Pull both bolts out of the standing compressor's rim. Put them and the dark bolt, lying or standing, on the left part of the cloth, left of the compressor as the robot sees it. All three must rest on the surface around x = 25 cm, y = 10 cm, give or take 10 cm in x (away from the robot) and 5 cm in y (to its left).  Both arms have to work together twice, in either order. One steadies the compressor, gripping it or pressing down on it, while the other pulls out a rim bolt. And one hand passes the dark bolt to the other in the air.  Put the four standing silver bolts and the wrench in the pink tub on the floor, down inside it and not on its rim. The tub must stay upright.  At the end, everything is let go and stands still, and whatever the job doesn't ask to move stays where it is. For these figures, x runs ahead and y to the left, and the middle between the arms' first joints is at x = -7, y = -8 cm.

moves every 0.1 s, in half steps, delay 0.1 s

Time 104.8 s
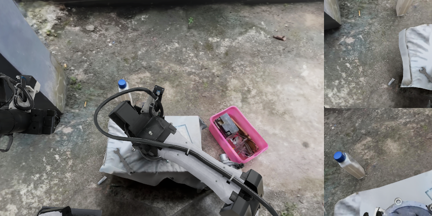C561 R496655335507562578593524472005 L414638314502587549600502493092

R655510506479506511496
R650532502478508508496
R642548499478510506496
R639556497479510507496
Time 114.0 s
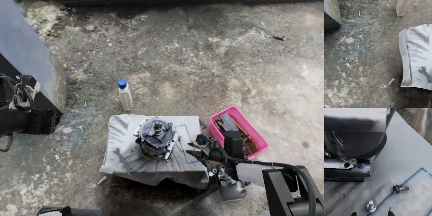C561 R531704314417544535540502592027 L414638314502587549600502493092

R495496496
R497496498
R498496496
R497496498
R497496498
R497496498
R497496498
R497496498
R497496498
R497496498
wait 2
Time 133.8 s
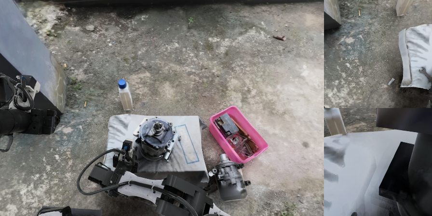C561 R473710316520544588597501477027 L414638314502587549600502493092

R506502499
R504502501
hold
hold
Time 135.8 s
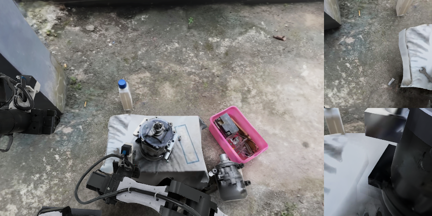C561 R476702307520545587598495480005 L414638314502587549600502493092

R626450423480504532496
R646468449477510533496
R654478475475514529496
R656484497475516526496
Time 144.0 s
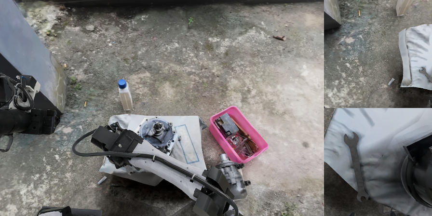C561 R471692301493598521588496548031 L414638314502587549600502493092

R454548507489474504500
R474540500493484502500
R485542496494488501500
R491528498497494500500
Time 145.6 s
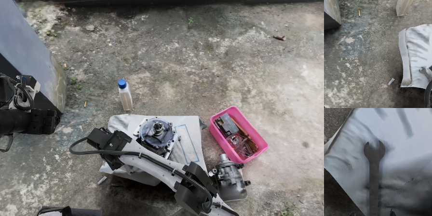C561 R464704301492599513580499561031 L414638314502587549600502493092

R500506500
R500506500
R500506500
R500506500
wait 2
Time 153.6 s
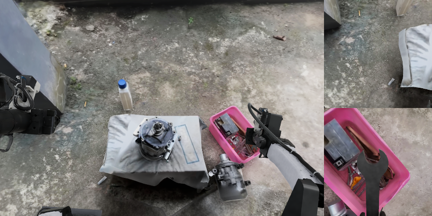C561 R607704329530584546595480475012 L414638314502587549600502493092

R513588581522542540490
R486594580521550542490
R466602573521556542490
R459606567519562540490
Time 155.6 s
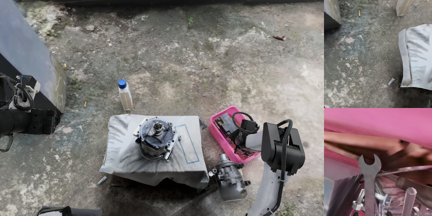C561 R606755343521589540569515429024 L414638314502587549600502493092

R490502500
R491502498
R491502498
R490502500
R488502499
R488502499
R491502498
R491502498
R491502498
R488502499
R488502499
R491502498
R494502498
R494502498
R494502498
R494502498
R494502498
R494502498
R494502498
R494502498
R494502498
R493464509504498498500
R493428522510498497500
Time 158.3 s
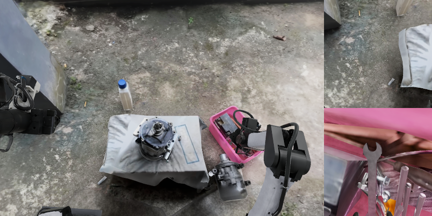C561 R604748339520591537569514429024 L414638314502587549600502493092

R431336475525462497500
R411354461526452495500
R388376459529446495500
R373388465533446493500
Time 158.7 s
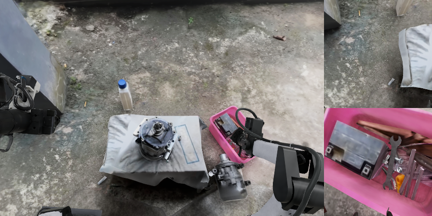C561 R592723333513586549579521443024 L414638314502587549600502493092

R363398475539448495500
R358404481541450496500
R356414477540452498500
R356420474538450499500
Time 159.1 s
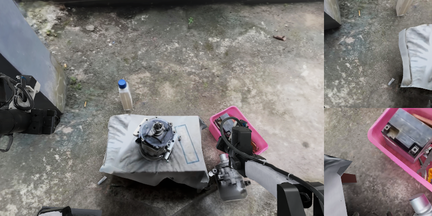C561 R569711326497577564592527472024 L414638314502587549600502493092

R356440474532452497500
R356456480526454495500
R369462490523462493500
R384462499525470494500
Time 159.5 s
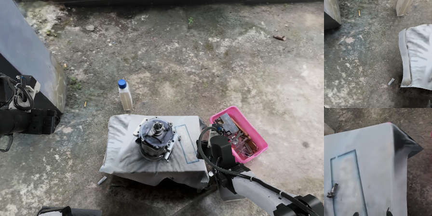C561 R542704320476567570595530504024 L414638314502587549600502493092

R413468511522480494500
R431468520521486496500
R454474533520494498500
R467480540518498499500
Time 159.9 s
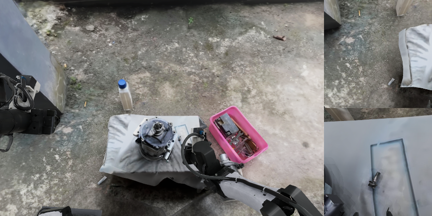C561 R528706318468565569594528518024 L414638314502587549600502493092

R480478535516500499500
R487468530513500500500
R493464525513500500500
R500468523513502500500
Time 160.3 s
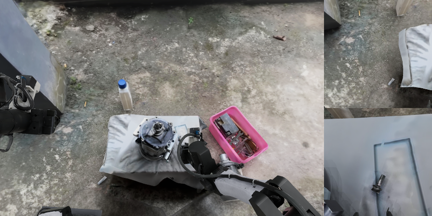C561 R526709319468565569595527519024 L414638314502587549600502493092

R501470521511502499500
R501470521511502499500
R500470520510500500500
R498470519510500500500
R497470518510500500500
R497470518510500500500
R497470518512500501500
R497470518512500501500
R497470518510500500500
R497472518510500500500
R497470518510500500500
R497470518510500500500
R497470518510500500500
R486462535515508504500
R475452552521514506500
R480460558519516508500
R488476549515512507500
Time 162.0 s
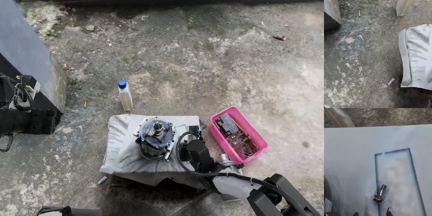C561 R524707322470562573595526517024 L414638314502587549600502493092

R499492540509510505500
R502496537508508503500
R499492537508506503500
R498488539509506505500
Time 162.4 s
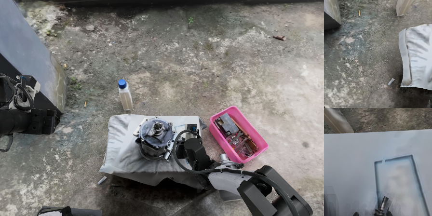C561 R523710325471561574595526515024 L414638314502587549600502493092

R497484536509506505500
R497482530509506505500
R499476527509504505500
R499472527509504505500
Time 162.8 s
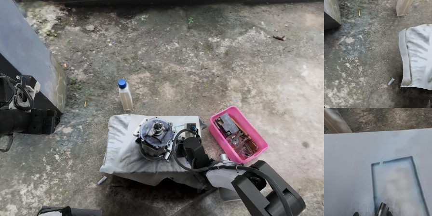C561 R523712327472561574595526515024 L414638314502587549600502493092

R498478519508504503500
R497484510506502502500
R499498502503502500500
R499512494500500497500
R502510497
R501504498
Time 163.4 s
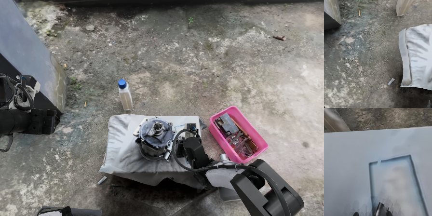C561 R524712327472561574596526514024 L414638314502587549600502493092

R502504497
R502504497
R502504497
R502504497
R502504497
R502504497
R502504497
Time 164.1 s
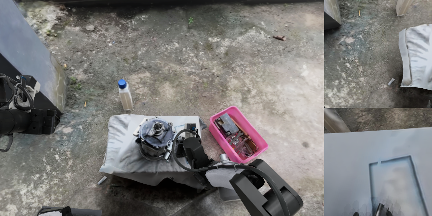C561 R524712327473561575596526514024 L414638314502587549600502493092

R502504497
R502504497
R502504497
R502504497
R502504497498500499476
R502504497497500500476
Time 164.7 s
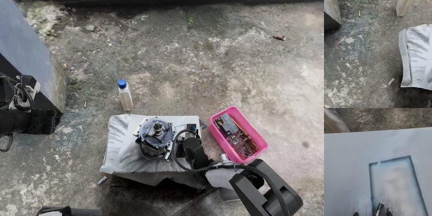C561 R524713327473560575596525514019 L414638314502587549600502493092

R500500500497500500487
R500500500497500500487
R500500500499500502487
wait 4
R496472492502498501490 L512496494505506496460
R495442484506496505490 L524494488513512493460
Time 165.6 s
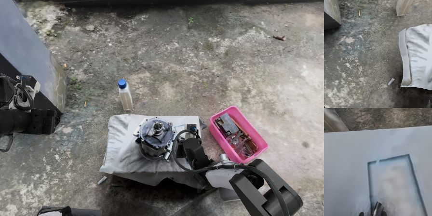C561 R524713327473561575596525514014 L414638314502587549600502493082

R515418474509492507490 L549500485518524486460
R531396473517488513490 L570506481520536480478
R538390471529472518490 L590516481522548474489
R543400467536458515490 L606522481525556468500
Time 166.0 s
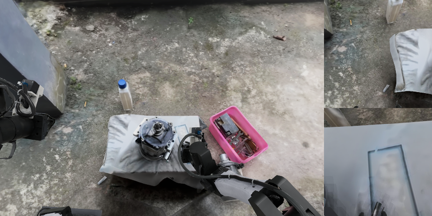C561 R529706320470561574595527516014 L420639312512582556599497484031

R532416456543444510490 L616524478527562465500
R512418449549434505490 L619522473528564464500
R486416446556430500490 L619520471529564459500
R469414448559428495490 L617520467529564456500
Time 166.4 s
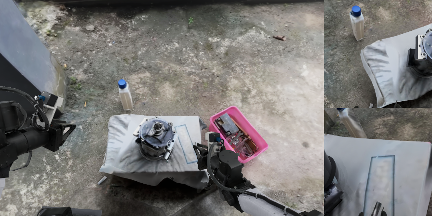C561 R538697314455547576589529534014 L433643311536570561591488460030

R451404459562426492490 L614520464529564456500
R440396469564428489490 L612518460526564457500
R423394468566428490490 L609522461522566459500
R414386474567428491490 L607526464517566462500
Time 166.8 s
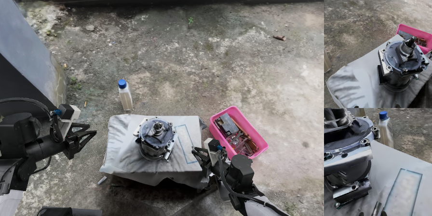C561 R533689306430532564570514570014 L451647309569546556569482430030

R416380478571432494490 L602526463516568467500
R421384474573436494490 L601524462515568468500
R428396472572440492490 L599526458514568473500
R431400475573440494490 L596528451511568476500
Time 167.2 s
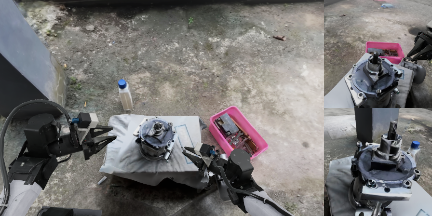C561 R522677303413520546545491589014 L467650308590525535538489408030

R434402477573442494490 L586530448508562481500
R438408475573442494490 L575532449505556484500
R444412474569446495490 L560528453501544488500
R449414478566450500490 L550528458498534493500
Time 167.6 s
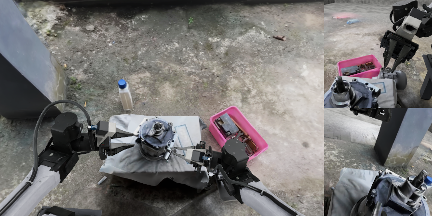C561 R513668300404515525518465592014 L482653303599512507507498400030

R452424480558460504490 L539522469495522496500
R454434484549468505490 L535518481494512498500
R455448490536478505490 L521516489493506499500
R456454498528486506490 L511516493492502501500
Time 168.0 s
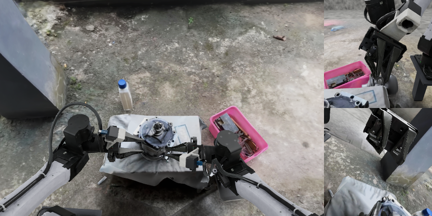C561 R505663297401513509501447585014 L489655299600509496495501400030

R470458502521492506490 L503514500493500502500
R482456507518496506490 L501514498493500502500
R494460511516500505490 L501512498
R499468512514502505490 L501512498
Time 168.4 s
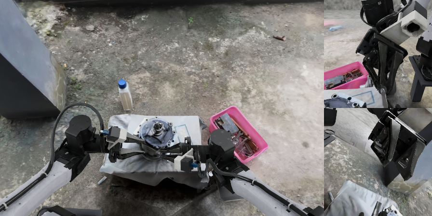C561 R502663295401512504497445583014 L489655298599509495495500400030

R499468512514502505490 L501512498
R499468512514502505490 L501512498
R497468510514502505490 L501512498
R498468509514500505490 L501512498
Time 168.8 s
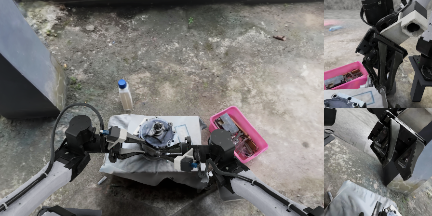C561 R502663295401512505497444583014 L489655298599509495495500400030

R498470509512500504490 L501512498
R498470509512500504490 L501510498
R497470508512500504490 L501506498
R497468508512500504490 L501504498
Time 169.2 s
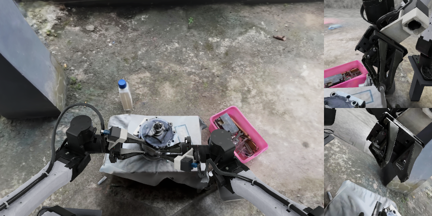C561 R502663296401512505497444583014 L489656298599509495495498400030

R497468508512500504490 L501504498
R498468509514500505490
R498468509514500505490
R497468508514500505490
R497468508514500505490
R497468508514500505490
R498482506508500503490 L506518492
R500494503503500500490 L512536484
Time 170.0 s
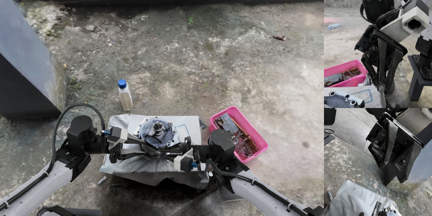C561 R502663296401512505497444583014 L490657298599509495495498400030

R499496502 L509532489
R499494502 L502516501
R500490503 L515494507504498498500
R500490503 L533484503508500496500
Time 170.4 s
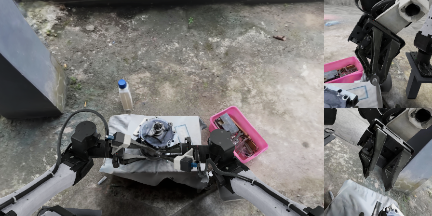C561 R502663295401513505497445583014 L491662296599510494494496400030

R500490503 L542486502505500496500
R500490503 L541488506
R500490503 L534484511504496498500
R499490502 L529480515505496496500
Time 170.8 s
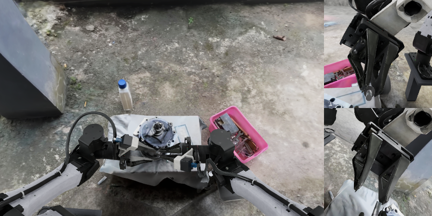C561 R502663295401513505497445583014 L497664294599510492492496400030

R499490502 L521474516508496496500
R499490502 L516474515508496496500
R500490503 L510474513509496495500
R499490502 L507474513508498496500
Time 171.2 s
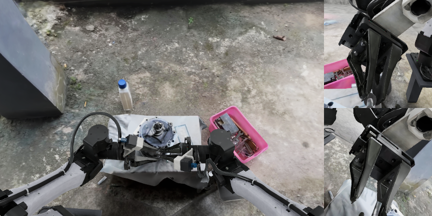C561 R502663295401513505497444583014 L500664294599511493494495400030

R499490502 L503482512505498496500
R499490502 L499486512505498496500
R500490503 L499486512505498496500
R499490502 L500486510505498496500
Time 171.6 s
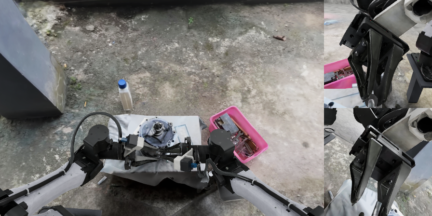C561 R502663295401513505497444583014 L500664295599511494494495400030

R499490502 L501486508505498496500
R499490502 L501486508505498496500
R500490503 L501486508505498496500
R499490502 L499486507505498496500
R499490502 L499486507505500496500
R499490502 L499486507505500496500
R500490503 L501486506505500496500
R499490502 L501486506505500496500
R499490502 L499486507505500496500
R499490502 L501486506505500496500
R500490503 L499486507505500496500
R499490502 L500480510508498496500
R499490502 L501474516509498495500
R499490502 L501474516509498495500
R499490502 L501474516509498495500
R499490502 L501474516509498495500
R500490503 L501474516509498495500
R500490503 L500480510508498496500
R499490502 L500492503
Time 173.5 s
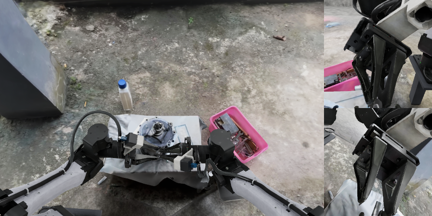C561 R502663295401513505497444583013 L500662296599510495495498400030

R499490502
R499490502
R499490502
R499490502
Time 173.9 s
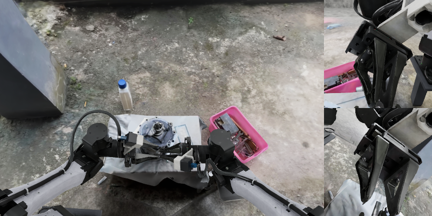C561 R502663296401513505497444583013 L500661296599509495495499400030

R500490503
R500490503
R499490502
R499490502
R499490502
R499490502
R499490502
R499490502
R499490502
R499492502
R500494500
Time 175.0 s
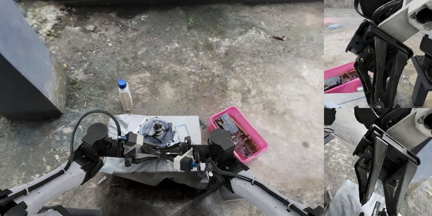C561 R501663296401513505497444583013 L500661297599509496496499400030

hold
hold
hold
L498500499499500502470
L498500499500500500470
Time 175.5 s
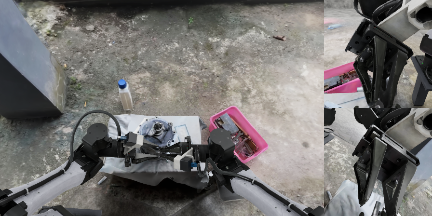C561 R501662296401513505497444583013 L500661297599509495496499400020

L498500499500500500491
L498500499497500500492
L498500499497500500492
L498500499497500500492
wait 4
R500500500499500502516 L500502500497500500507
R500502500499500502516
R500502500499500502513
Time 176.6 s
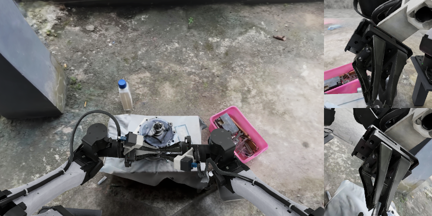C561 R501662296401512505497443582021 L500661296599509495495500400009

R501506498
R500508497
R500508497
R521498499497500500500 L479492501503500500500
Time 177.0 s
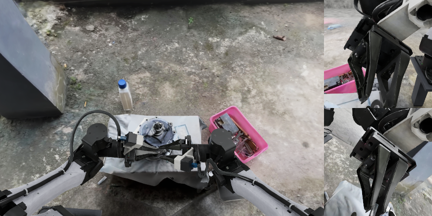C561 R501661296401512505498442581028 L500661296599509495496499400009

R542486497500502500500 L459482504507498498500
R549494512492500497500 L445486508502490501500
R542508525485496493500 L447498507498488506500
R529522548471492492500 L450520512489478511500
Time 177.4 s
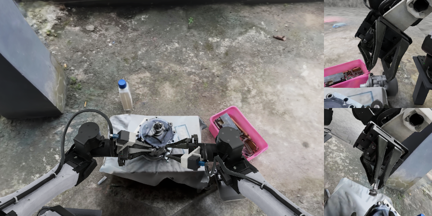C561 R507659297401513507499445583028 L494660298599510500501496400009

R522524563465488493500 L452530519487470517500
R521534590454488494540 L451542528483460522500
R521536610448488498540 L447548535484452528500
R516534606453488502520 L444550543484446533500
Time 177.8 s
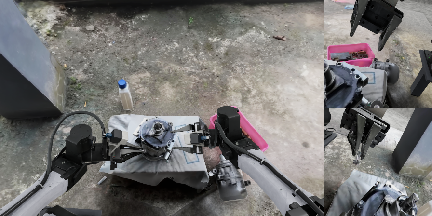C561 R511663310402522501494470595057 L485666299597522513517482403009

R513528588462490506500 L442548549487444536500
R505518562475490509500 L445548548491444538500
R501516544481492511500 L446550544489444540500
R486524522485492509500 L443558544484442541500
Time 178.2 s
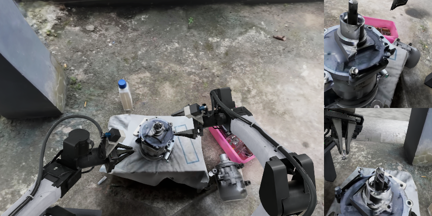C561 R513667323403523493491494599067 L478674302586541530542477412009

R473534502484494508500 L442564546478440541500
R478532496484496505500 L443562547477440543500
R485532486475496503500 L448556548477442546500
R495536484474496500500 L452544549481448544500
